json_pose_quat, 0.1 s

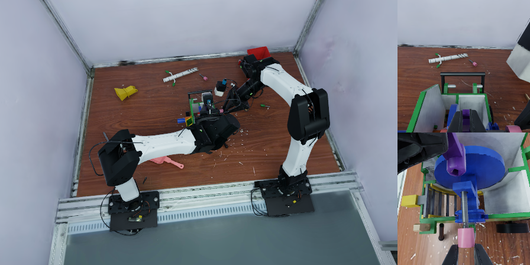R 299 -95 156, -19 67 -72, 97 1 -24, 14. L 283 -11 209, 95 5 -29, 5 -100 -1, 6. Camera -199 45 936, 46 -2 -89, -9 -100 -2
{"right": {"position": [0.299, -0.095, 0.156], "rotation": [0.335, -0.683, -0.626, -0.171], "gripper": 0.014}, "left": {"position": [0.283, -0.011, 0.209], "rotation": [0.018, -0.804, -0.020, -0.594], "gripper": 0.006}}

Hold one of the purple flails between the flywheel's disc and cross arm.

{"right": {"rotation": [0.335, -0.682, -0.627, -0.171], "gripper": 0.000}, "left": {"position": [0.280, -0.012, 0.212], "rotation": [0.014, -0.801, -0.018, -0.598], "gripper": 0.000}}
